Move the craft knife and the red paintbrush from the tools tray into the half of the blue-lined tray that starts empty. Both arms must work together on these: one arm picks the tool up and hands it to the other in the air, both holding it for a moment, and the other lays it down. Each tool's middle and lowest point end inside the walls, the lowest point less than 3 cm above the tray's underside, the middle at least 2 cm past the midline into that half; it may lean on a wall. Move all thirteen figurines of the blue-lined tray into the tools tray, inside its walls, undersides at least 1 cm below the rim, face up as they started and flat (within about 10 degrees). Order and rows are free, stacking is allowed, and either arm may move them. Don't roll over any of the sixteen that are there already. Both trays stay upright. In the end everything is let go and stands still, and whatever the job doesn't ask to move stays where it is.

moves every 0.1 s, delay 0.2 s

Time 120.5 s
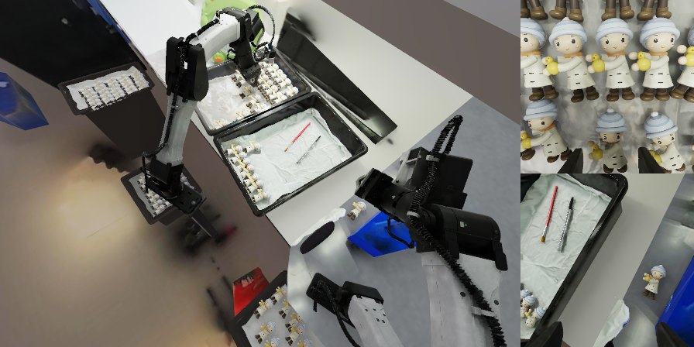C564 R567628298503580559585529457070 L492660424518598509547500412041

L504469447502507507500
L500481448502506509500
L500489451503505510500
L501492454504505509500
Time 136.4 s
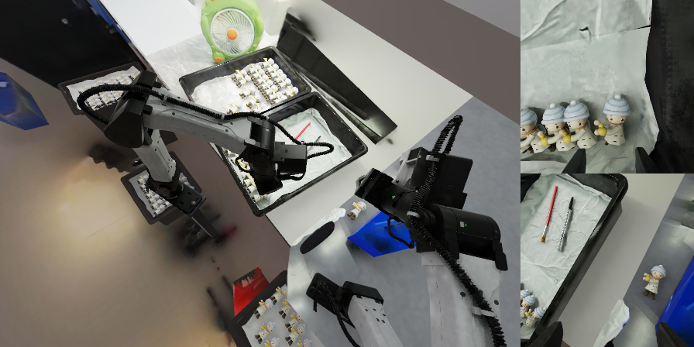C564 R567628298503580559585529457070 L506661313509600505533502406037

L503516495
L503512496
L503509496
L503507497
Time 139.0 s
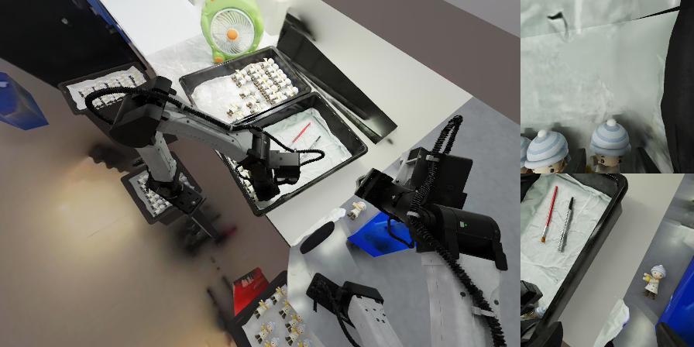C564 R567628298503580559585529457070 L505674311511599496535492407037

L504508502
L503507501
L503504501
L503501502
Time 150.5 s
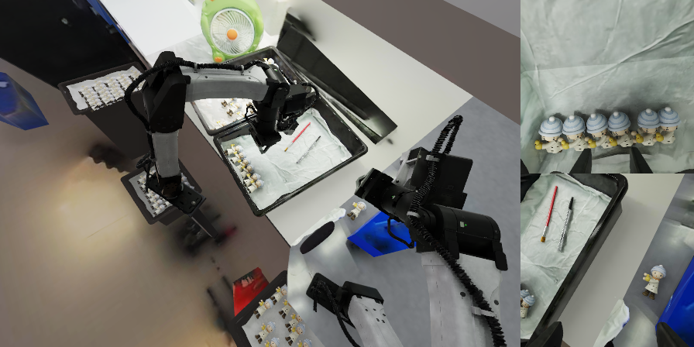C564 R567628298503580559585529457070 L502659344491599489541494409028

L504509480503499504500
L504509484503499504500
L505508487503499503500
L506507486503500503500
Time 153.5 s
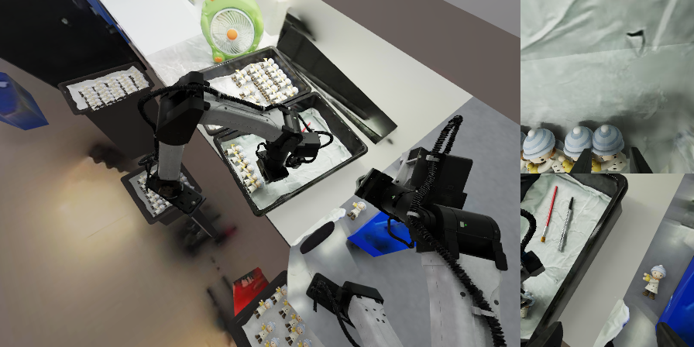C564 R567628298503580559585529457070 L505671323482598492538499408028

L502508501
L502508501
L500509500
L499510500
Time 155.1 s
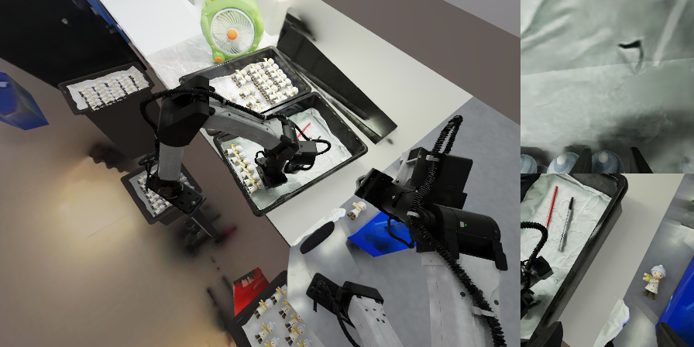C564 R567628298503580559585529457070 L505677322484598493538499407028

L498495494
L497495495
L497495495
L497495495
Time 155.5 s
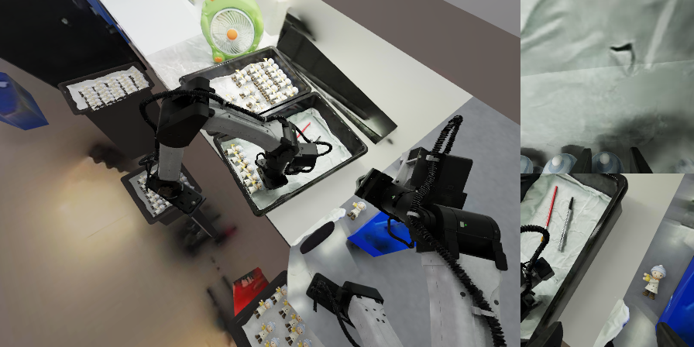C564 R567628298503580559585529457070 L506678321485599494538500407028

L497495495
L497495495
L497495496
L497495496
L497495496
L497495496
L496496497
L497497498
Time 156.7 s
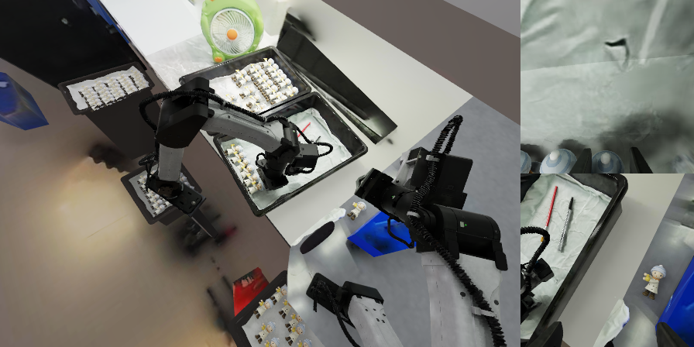C564 R567628298503580559585529457070 L506677320484599494538501407028

L498499499
hold
hold
hold
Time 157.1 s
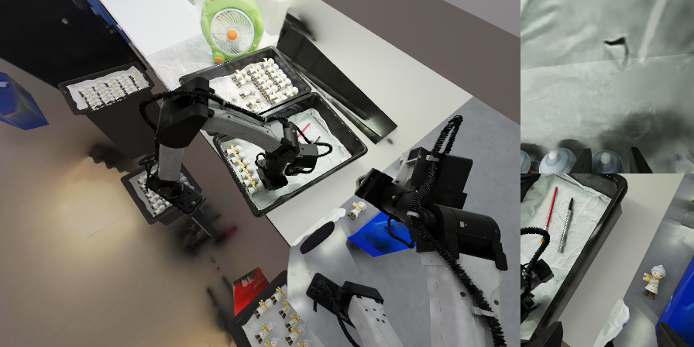C564 R567628298503580559585529457070 L505677320484598493538500407028

L501487502
L503476503
L504466503502503498500
L507461505503506494500
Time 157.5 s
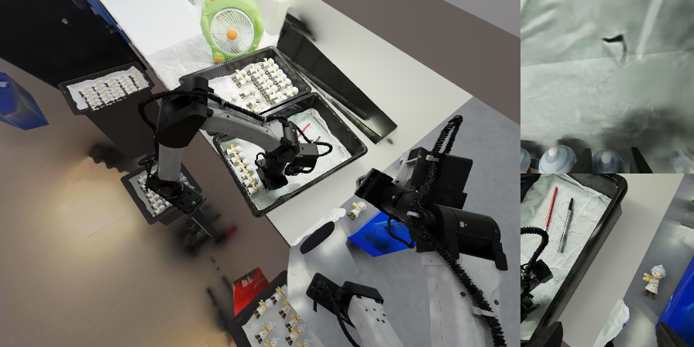C564 R567628298503580559585529457070 L505675319483598492538499408028

L508471506505513489500
L508483506506519486500
L509497506506517488500
L510509508507513491500
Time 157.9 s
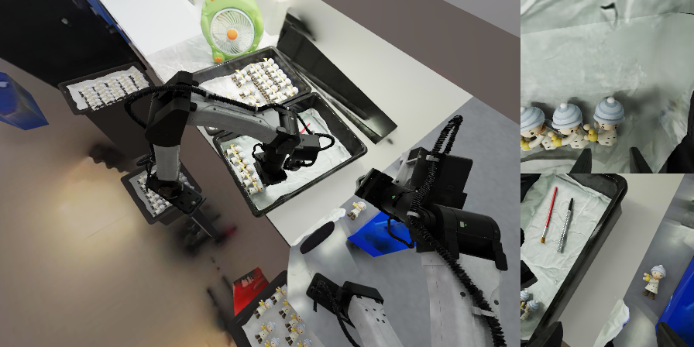C564 R567628298503580559585529457070 L503664318484598491535497406028

L516515511507509491500
L518517511507507491500
L520514511507506490500
L522510511507505490500
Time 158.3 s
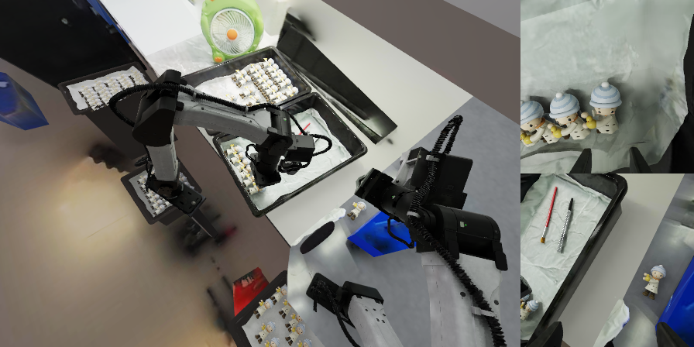C564 R567628298503580559585529457070 L500664317485598491526496404028

L522508511507505490500
L522507512507505490500
L521507512507505490500
L520507512507504491500
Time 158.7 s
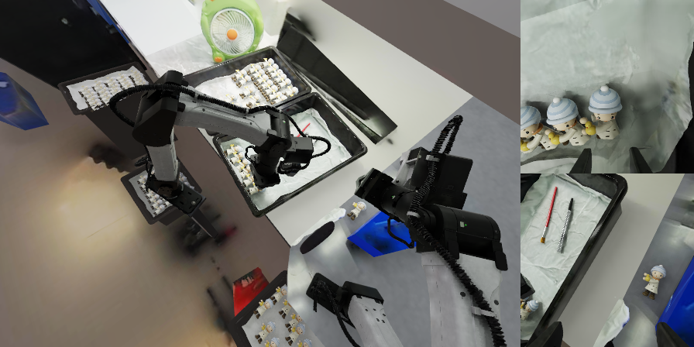C564 R567628298503580559585529457070 L500666316485599491525495403028

L519505511507503492500
L517503509506502493500
L514503506504502494500
L510502504502501496500
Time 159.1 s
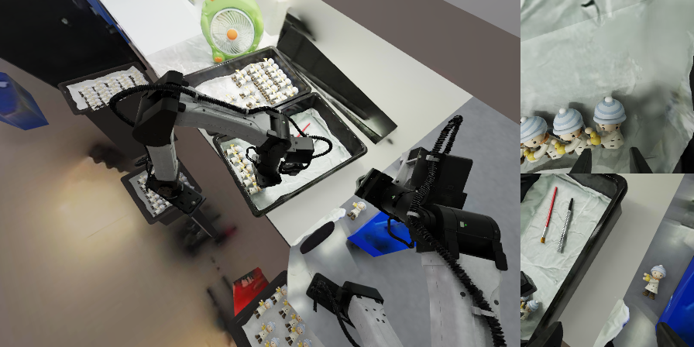C564 R567628298503580559585529457070 L502667318489599495522498402028

L506502502
L502501500
hold
hold
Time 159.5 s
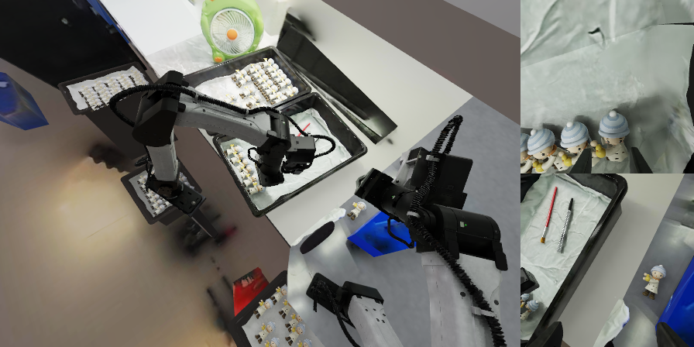C564 R567628298503580559585529457070 L505667319494600498520500402028

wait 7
L497501497503498500509
L495501496506496499509
L493501494509494498506
L494499497509493497500
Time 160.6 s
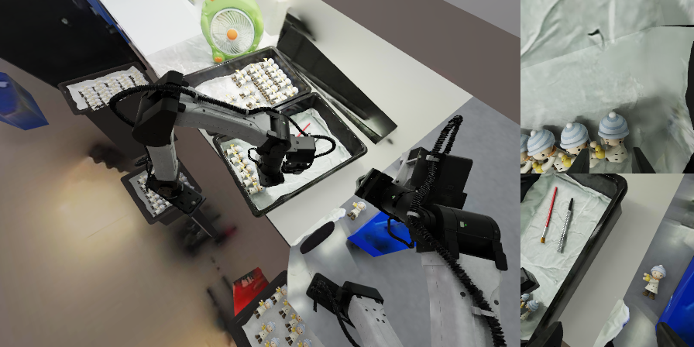C564 R567628298503580559585529457070 L505667319493600499520500402034

L498495499509493495500
L500491501510492493500
L501491502508494493500
L501492503506495494500
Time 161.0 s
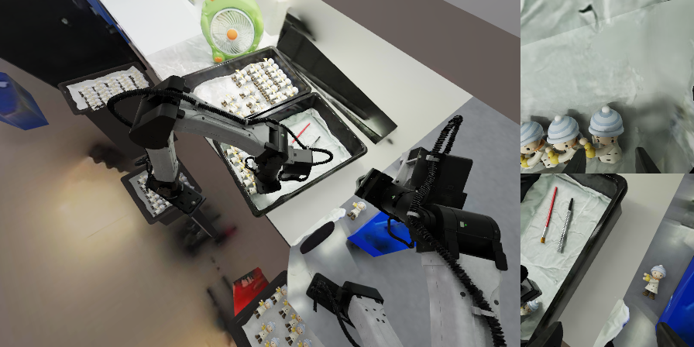C564 R567628298503580559585529457070 L502669316491599505523507403037

L502492504504496495500
L503493504503497495500
L503493503502498495500
L503493503502498495500
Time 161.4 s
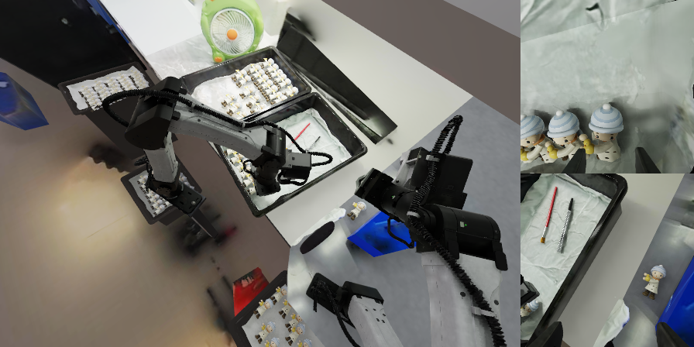C564 R567628298503580559585529457070 L502669316492599509526511404037

L502493502502499496500
L502496502
hold
hold
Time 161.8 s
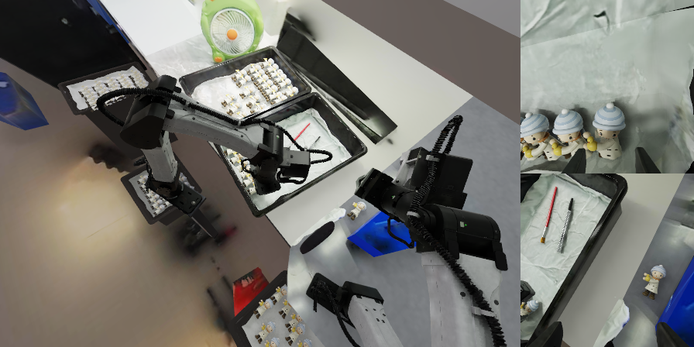C564 R567628298503580559585529457070 L503667317496599511528511405037

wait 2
L500503500495500502500
L500506502491500503500
L499512501490500503500
L499517500490501503500
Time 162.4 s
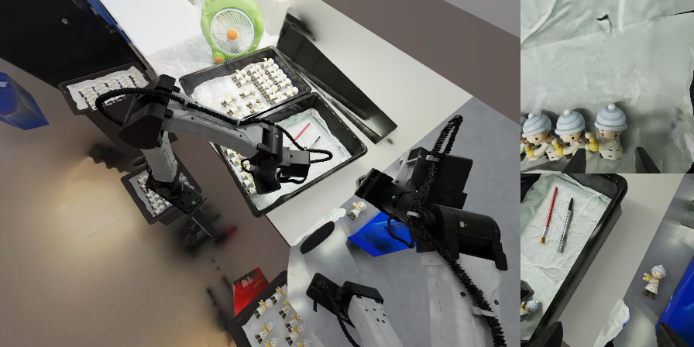C564 R567628298503580559585529457070 L503667317497599511528512405037

L499523496491502503500
L499527495492502503500
L500529496494502503500
L500528496494502502500
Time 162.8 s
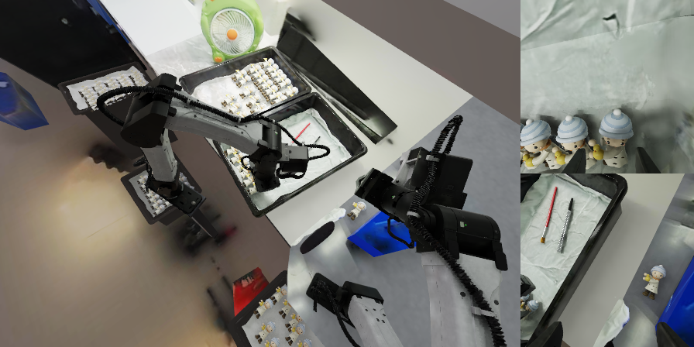C564 R567628298503580559585529457070 L502670319496600507529508405037

L501521496495502502500
L502514496495501502500
L502510496495501502500
L501509497495501502500
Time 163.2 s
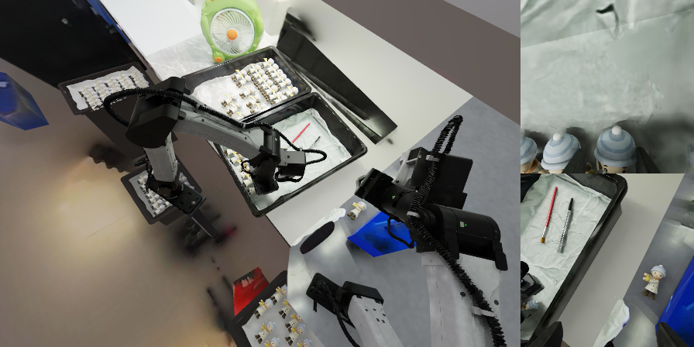C564 R567628298503580559585529457070 L502675319496600506529507405037

L500509497495501502500
L499509496495501503500
L498507497496501503478
L498504497497501502478
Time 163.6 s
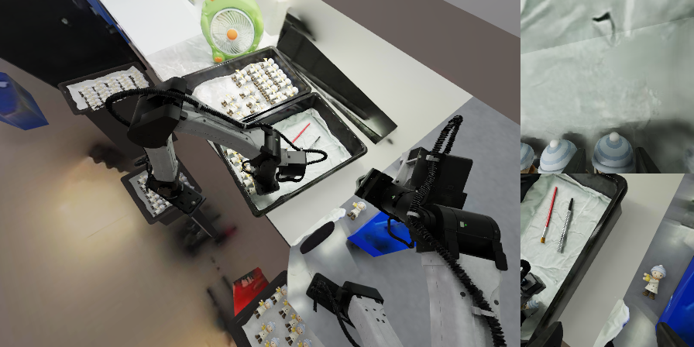C564 R567628298503580559585529457070 L502676318496600505529506404037

L500501498498501501487
L500500499499501500489
L500500499499500500489
L500500499499500500489
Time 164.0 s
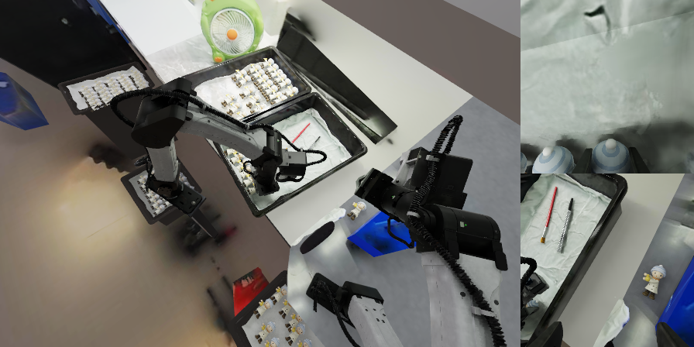C564 R567628298503580559585529457070 L502678318494600503528504404026

L503493500
L506485501
L506470503
L504456506
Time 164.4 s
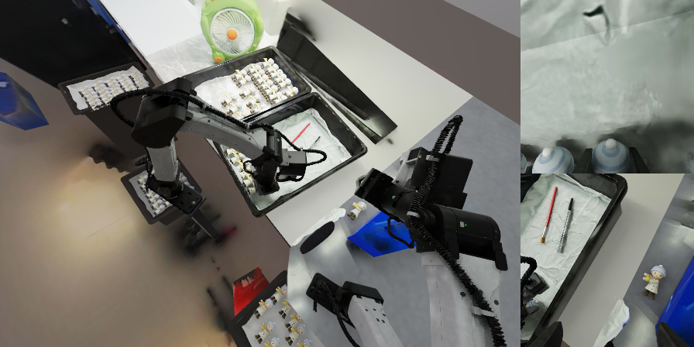C564 R567628298503580559585529457070 L502677318494600502528503404026

L497446517501498501490
L490439525502496502490
L484443533502496502490
L479450536502498501490
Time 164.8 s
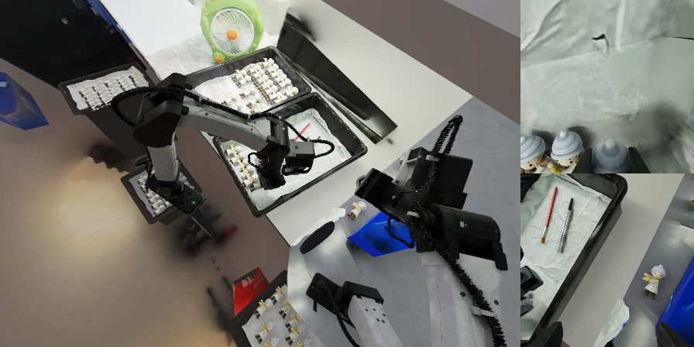C564 R567628298503580559585529457070 L506668320495600500529502404026

L475460538502498502490
L474466539502498502490
L477469540502498500490
L478470541503498499490
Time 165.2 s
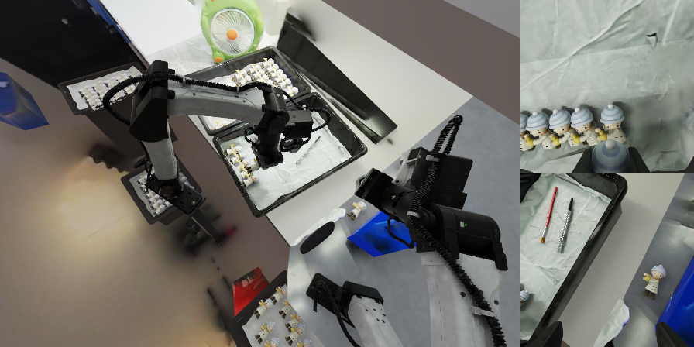C564 R567628298503580559585529457070 L503658332493600499535501406026

L478471541503499499490
L479471541504499499490
L479473541504500499490
L478475541504500499490
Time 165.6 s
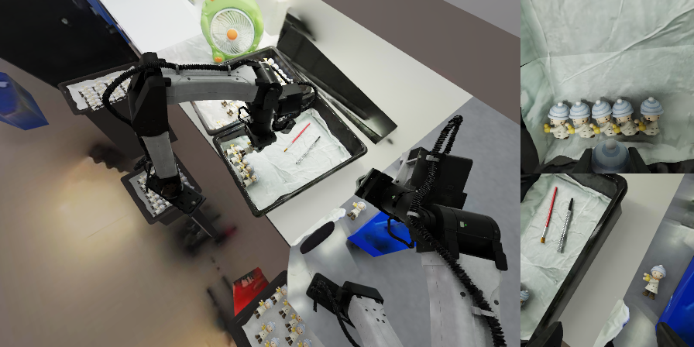C564 R567628298503580559585529457070 L497654345493600497541500409026

L478477542504500500490
L478479542504500501490
L478483542504500502490
L478488542503500503490
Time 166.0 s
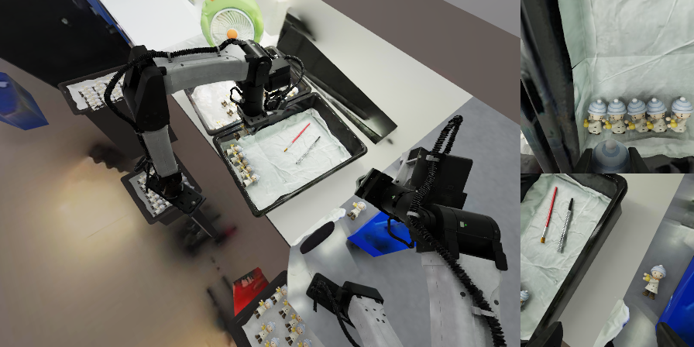C564 R567628298503580559585529457070 L492649359496600497545500411026

L477491542503499504490
L478491542503499503490
L479492542504499503490
L479493543504500503490
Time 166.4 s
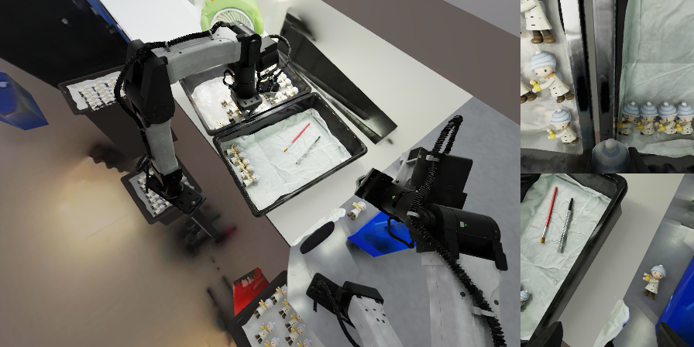C564 R567628298503580559585529457070 L488647373498600498548499412026

L479494543504500504490
L478495543504499504490
L478496543504499504490
L477498542504498504490
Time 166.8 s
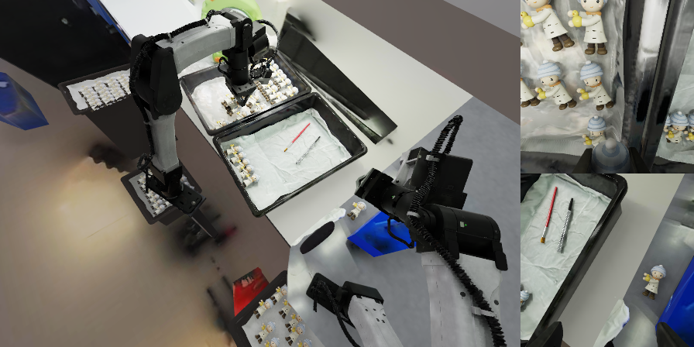C564 R567628298503580559585529457070 L483647387499600499552499414026

L477500542504498504490
L478501542504498504490
L479503541504498504490
L479505541503498504490
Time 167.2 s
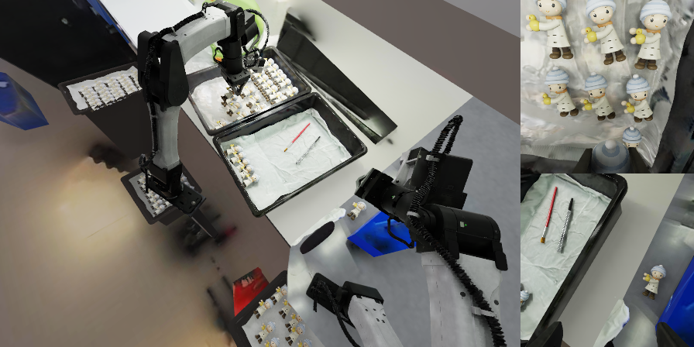C564 R567628298503580559585529457070 L478649401500600500555500417026

L479510538502498505490
L479514537500498506490
L481521531499498506490
L483523525498498506490
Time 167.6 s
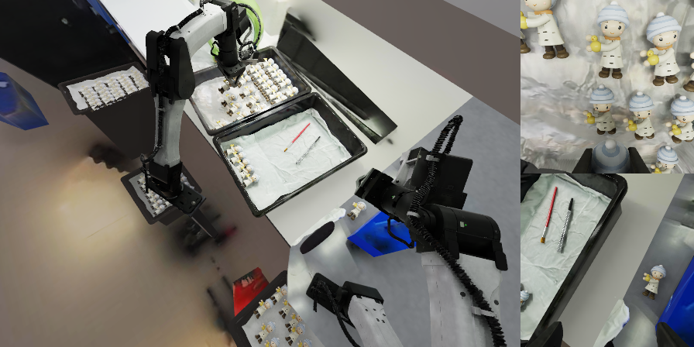C564 R567628298503580559585529457070 L474654415501600502558501419026

L485516514499499506490
L488512512500499506490
L490509510501500505490
L491510512502500505490
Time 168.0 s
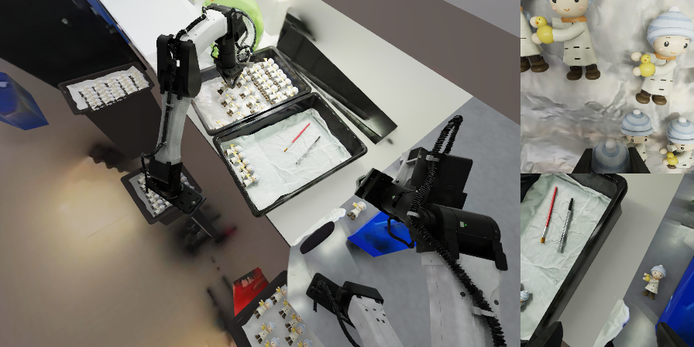C564 R567628298503580559585529457070 L471663422499600497560499420026

L490511511502499505490
L491509512503499504490
L493506511504499504490
L495505509504500504490
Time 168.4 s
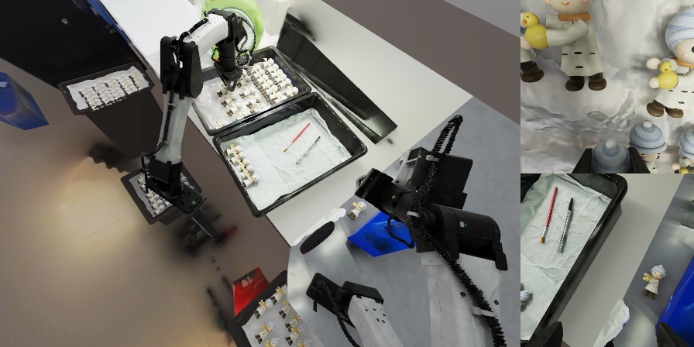C564 R567628298503580559585529457070 L470667423498600495561497420026

L495507507504500504490
L495510505503500504490
L495511503502500505490
L496505504503500504490
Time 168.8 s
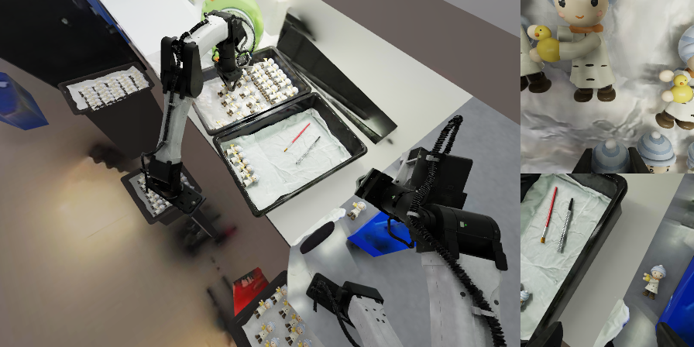C564 R567628298503580559585529457070 L470669424498600496561498421026

L496502505503500504490
L495502503502500505490
L495501503502500505490
L495501503502500505490
